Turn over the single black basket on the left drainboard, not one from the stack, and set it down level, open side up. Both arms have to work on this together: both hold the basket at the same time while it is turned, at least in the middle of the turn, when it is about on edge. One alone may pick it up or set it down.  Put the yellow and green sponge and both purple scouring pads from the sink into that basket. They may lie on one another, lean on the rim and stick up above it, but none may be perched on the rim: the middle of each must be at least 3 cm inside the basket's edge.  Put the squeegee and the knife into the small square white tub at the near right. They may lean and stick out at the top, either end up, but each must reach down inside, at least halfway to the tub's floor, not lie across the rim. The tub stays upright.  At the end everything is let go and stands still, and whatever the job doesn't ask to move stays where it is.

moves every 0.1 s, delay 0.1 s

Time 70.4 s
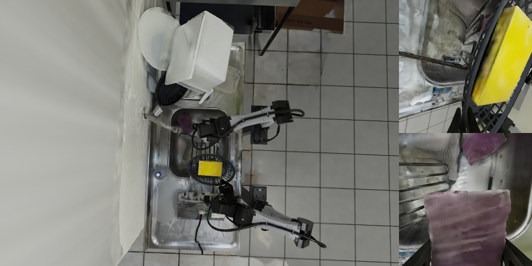C586 R520809271484599501514501599074 L532800210477577560477436574006

R495425471498503511500
R495444464498503510500
R495462461499504508500
R496477460500505505500
R497484474500505504500
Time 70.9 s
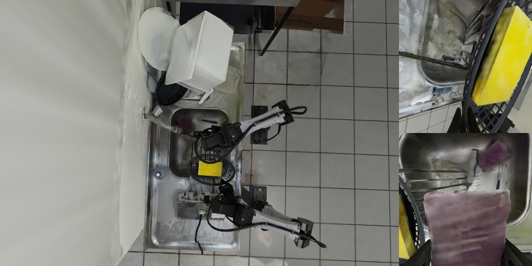C586 R519787257476597498514505599074 L532800210477577560477436574006

R496486473500505505500
R497486469500504505500
R497488459500503505500
R498490471500503505500
R497490472500503504500
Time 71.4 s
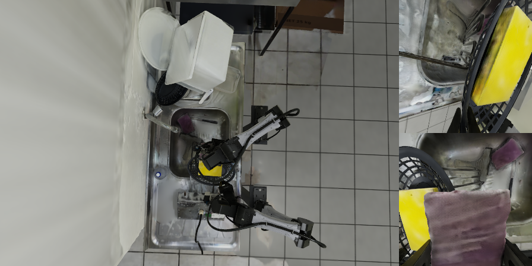C586 R519786243476597499516505599074 L532800210477577560477436574006

R496489470500503504500
R496490466499502504500
R498492474499502504500
R498496482499502502500
R498499486499502500500
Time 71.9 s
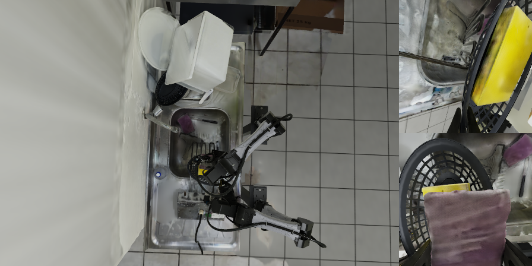C586 R519787231476597499518506598074 L532800210477577560477436574006

R498502488499501499500
R499502488499500498500
R500499488498499499500
R501495489
R501495490497499499500
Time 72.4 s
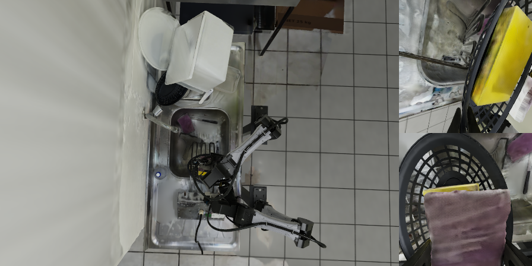C586 R518791228480598500520504598074 L532800210477577560477436574006

R501496491497499499500
R501499491497498498500
R501499493497498498500
R500497494498499500517
R499495496498499501517
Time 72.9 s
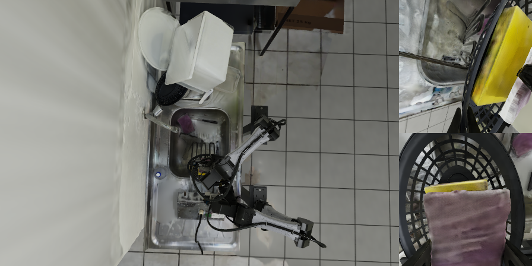C586 R519793226484599498520505598077 L532800210477577560477436574006

R499495497499499501510
R499495497
R499495497
R498494497
R498494497
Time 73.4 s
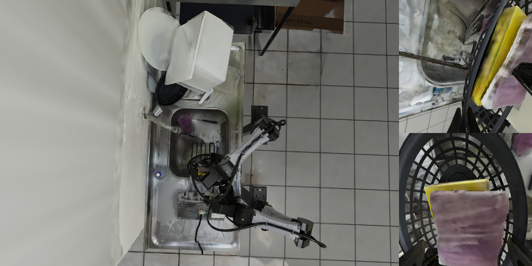C586 R519793225484599498520505598090 L532800210477577560477436574006

R499495498
R501497499
hold
hold
hold
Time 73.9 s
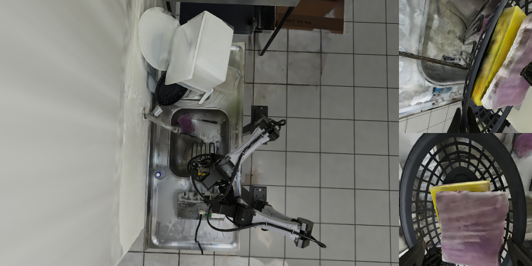C586 R519792225483599497520506598090 L532800210477577560477436574006

hold
R500495501500499502500
R500489502501500505500
R497480515502502509500
R494471527503504513500
R491473541503506512500
R491480550503508510500
R489493556505509506500
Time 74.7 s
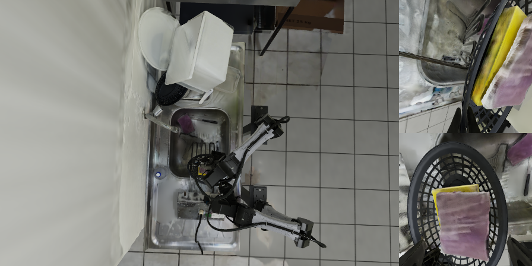C586 R518785230475597498522508597090 L532800210477577560477436574006

R492500540505505503500
R492501538504504503500
R492501542504505503500
R491500551504506503500
R495498538503504503500
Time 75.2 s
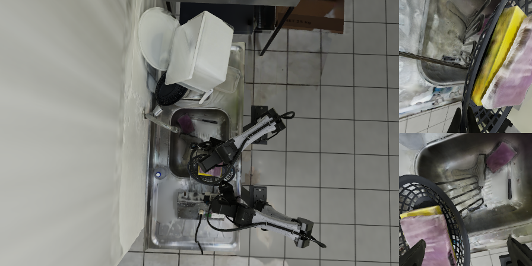C586 R513785246473596504532505595090 L532800210477577560477436574006

R494504536504505504500
R492510538504507504500
R491515546505509503500
R495510536505507502500
R495515529505507502500
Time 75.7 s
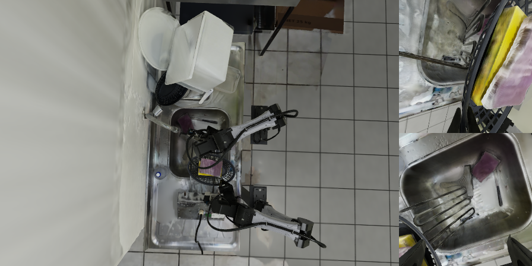C586 R508789261471595510543504590090 L532800210477577560477436574006

R491523527505509503500
R490532532506513503500
R496523526506511502500
R496527523506512501500
R492533521505514502500
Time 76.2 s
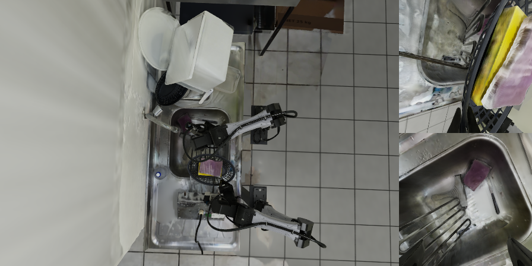C586 R504797266468593515550503587090 L532800210477577560477436574006

R490543524506516501500
R496535521505513499500
R497534521506514499500
R493535522505515501500
R492544524506517501500
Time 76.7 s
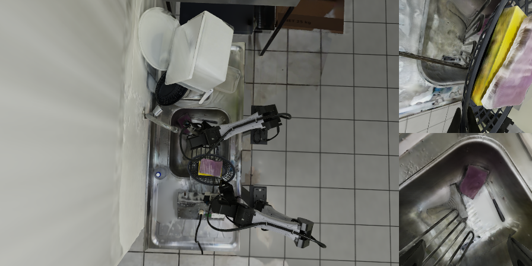C586 R498809270467592522561503580090 L532800210477577560477436574006

R498535522506514499500
R499534521506513499500
R494535520505514502500
R493543522506516501500
R501535521506513499500
